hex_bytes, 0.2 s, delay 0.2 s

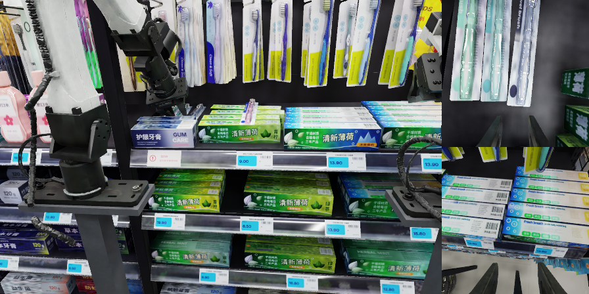R 357 153 543, 1 65 76, 100 1 -2, 42. L -123 241 794, 22 85 48, 97 -22 -5, 28. Camera 281, -2 40 92, 100 5 0

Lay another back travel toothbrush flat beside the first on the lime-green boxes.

8008008008008008008E980D80E84081E7F37F3B10
